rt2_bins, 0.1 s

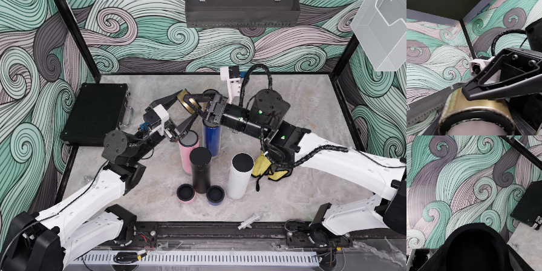R 229 81 395, 38 92 8, 53 -15 -83, 62. L 227 93 387, 49 -77 41, -70 -63 -34, 63. Camera -176 46 858, 55 1 -83, 1 -100 -1

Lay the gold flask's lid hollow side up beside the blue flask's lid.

0 128 128 128 129 127 129 131 128 128 127 129 129 128 122
